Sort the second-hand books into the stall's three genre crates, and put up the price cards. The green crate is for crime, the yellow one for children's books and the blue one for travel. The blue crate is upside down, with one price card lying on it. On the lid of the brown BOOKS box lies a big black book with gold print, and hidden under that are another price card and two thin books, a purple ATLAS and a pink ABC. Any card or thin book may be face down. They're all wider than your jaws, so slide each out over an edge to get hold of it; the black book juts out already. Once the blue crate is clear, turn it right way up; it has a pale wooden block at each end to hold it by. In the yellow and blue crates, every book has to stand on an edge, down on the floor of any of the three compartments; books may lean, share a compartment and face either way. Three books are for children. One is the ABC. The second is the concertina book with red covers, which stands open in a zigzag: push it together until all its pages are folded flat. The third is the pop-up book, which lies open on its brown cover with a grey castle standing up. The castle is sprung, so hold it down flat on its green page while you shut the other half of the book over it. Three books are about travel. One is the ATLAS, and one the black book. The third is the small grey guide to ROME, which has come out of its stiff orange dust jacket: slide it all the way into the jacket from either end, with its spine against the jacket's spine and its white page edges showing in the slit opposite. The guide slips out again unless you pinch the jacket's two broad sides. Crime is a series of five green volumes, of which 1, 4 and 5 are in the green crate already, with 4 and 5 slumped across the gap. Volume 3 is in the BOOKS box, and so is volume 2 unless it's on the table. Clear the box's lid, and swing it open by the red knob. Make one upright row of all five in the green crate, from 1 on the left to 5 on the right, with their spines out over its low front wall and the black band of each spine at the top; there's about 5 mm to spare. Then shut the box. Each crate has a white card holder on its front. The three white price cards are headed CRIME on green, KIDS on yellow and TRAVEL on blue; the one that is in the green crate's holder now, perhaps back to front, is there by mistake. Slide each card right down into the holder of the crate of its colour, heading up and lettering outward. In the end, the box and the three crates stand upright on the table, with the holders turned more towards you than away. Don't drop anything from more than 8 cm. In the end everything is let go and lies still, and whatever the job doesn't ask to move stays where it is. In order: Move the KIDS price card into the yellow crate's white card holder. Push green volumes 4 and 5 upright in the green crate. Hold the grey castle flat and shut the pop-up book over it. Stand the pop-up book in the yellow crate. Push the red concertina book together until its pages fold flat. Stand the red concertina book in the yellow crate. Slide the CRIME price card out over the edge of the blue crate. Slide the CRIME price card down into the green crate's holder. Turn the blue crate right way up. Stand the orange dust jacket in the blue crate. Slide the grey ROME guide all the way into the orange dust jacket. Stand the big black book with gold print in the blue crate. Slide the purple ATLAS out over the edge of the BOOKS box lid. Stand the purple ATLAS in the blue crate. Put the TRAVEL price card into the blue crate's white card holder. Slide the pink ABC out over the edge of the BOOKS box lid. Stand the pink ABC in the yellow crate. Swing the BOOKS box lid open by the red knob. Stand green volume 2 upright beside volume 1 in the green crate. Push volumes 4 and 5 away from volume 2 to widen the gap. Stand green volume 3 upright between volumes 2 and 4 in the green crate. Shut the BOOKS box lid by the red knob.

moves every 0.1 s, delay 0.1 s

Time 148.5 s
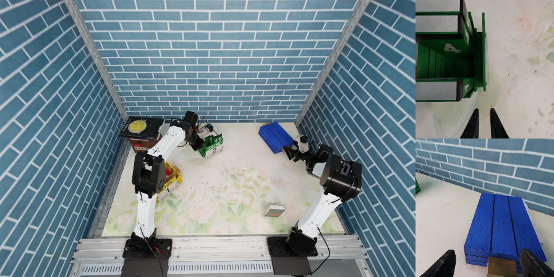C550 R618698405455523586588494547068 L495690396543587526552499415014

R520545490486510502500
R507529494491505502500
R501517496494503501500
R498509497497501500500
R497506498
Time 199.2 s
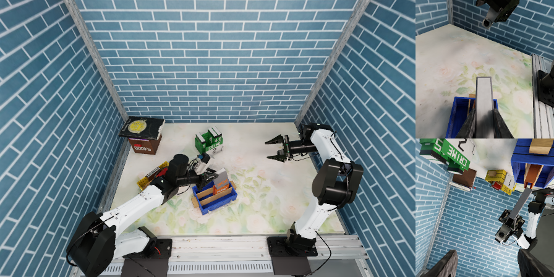C550 R567661368407535511502533406064 L511670343589535530539478411020

L498491504502497497490
L497492503501498498490
L498495503
L498497502
hold
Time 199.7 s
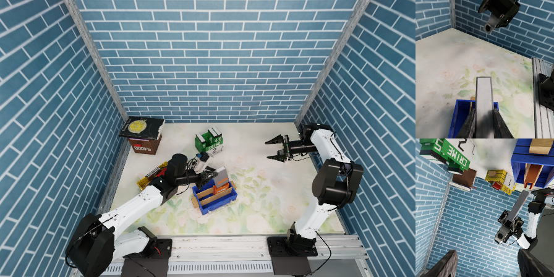C550 R567661368407535511502533406064 L511668344589532533540478411020

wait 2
L500502501500500499490
L501504501500501498490
L501507501
L501511500499502498490
L501513499
L502514499498502499490
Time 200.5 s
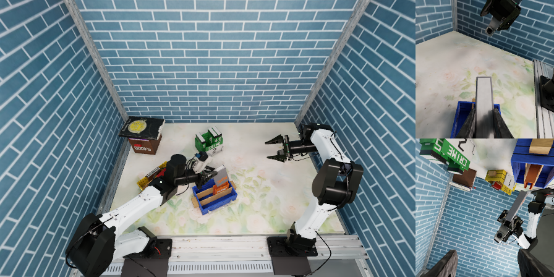C550 R567661368407535511502533406064 L510668345589530534541479411020

L502511498
L503509498
L502509498
L501511499499502501490
L500513499499502502490
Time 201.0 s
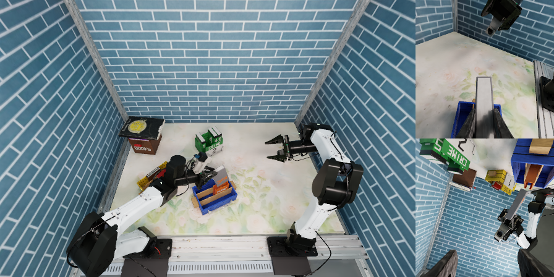C550 R567661368407535511502533406064 L510669345590528534541479411020

L500513500500502502490
L501512499500503502490
L501511498500503502490
L502510497499503502490
L502510497499503502490
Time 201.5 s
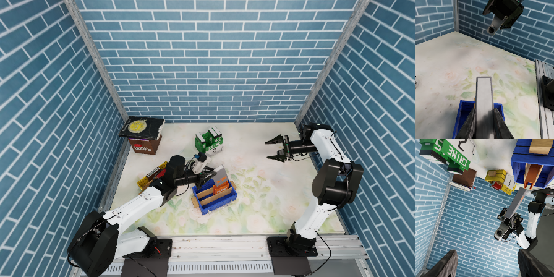C550 R567661368407535511502533406064 L510670346589528535541479411020

L502510497499503502490
L501509497
L501506498
L500505498
L500505499
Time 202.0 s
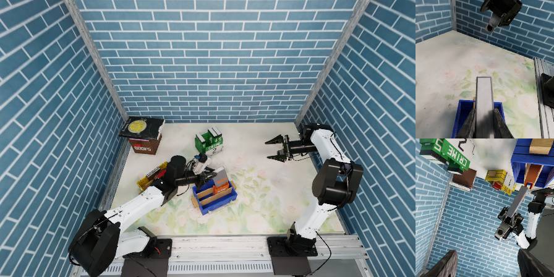C550 R567661368407535511502533406064 L510671345590529533539480410020

L500505499
L500505499
L499505499
L499505499
L499504499
L499505499
L499504499
L499504499
L500505498499500501490
L500505497501500502490
L500506495502499502490
L500506495503499503490
L500507494504499504490
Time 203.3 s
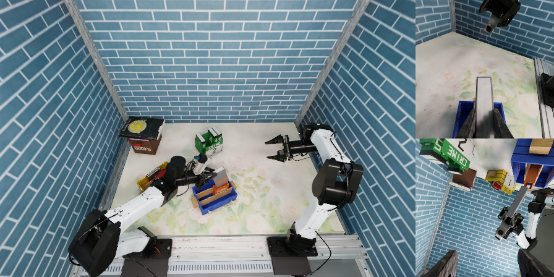C550 R567661368407535511502533406064 L510671345590528533539482410020

L500507494504499504490
L500508494504498505490
L499509494503498505490
L499509494503498505490
L499510494503498505490
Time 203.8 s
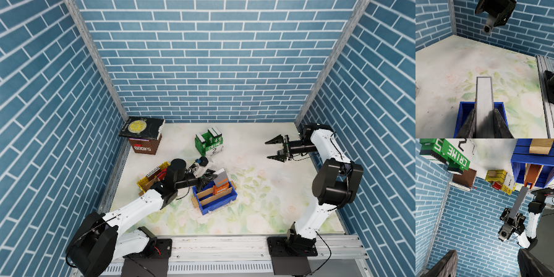C550 R567661368407535511502533406064 L511671343590527535539489409020

L499511494502498506490
L500512494501499507490
L500513494500499507490
L500514494499498508490
L501515494498498509490
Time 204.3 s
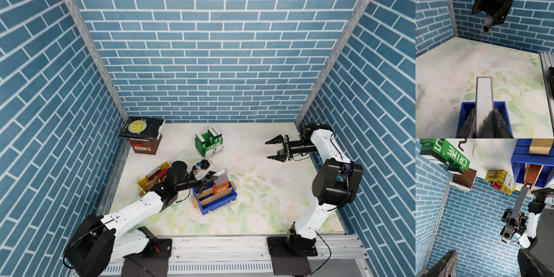C550 R567661368407535511502533406064 L511671342589528537539496408020

L501516495498498509490
L501517497496498510490
L501517499494498510490
L502518500493498511490
L502519500492498511490
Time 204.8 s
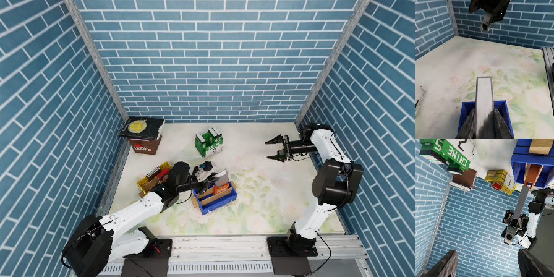C550 R567661368407535511502533406064 L513671341587530538540500408020

L502519500492499511490
L502520499492499511490
L502520498493499511490
L502521497493499510490
L500521497493499509490
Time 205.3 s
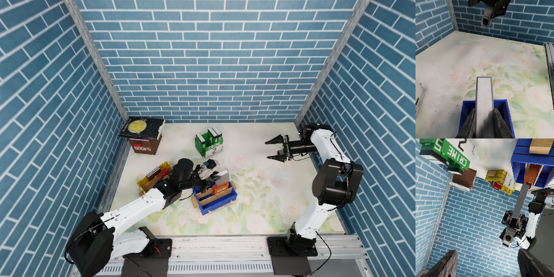C550 R567661368407535511502533406064 L514672342586536537540500408020

L499521497493498508490
L498521497493498508490
L498520497493499507490
L498520497493499507490
L498520497493499507490
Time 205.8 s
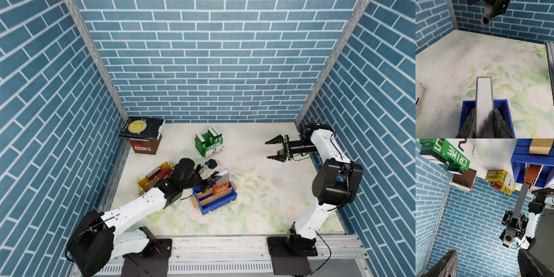C550 R567661368407535511502533406064 L515672342585537537540501408020

L497519496494499507490
L497519496494499507490
L497519496494499506490
L497519496494499506490
L497519496494499506490
L497519496494499506490
L497519496494499506490
L497519496494499506490
L497519496494499506490
L497519496494499506490
L497512496494499506490
L497506496494499506490
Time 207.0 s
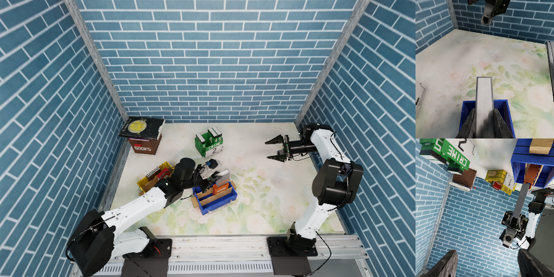C550 R567661368407535511502533406064 L515672342585538538540501408020

L496500496494499506490
L496493496495499505490
L495492497495500502490
L495491498495500499490
L495490501495500495490
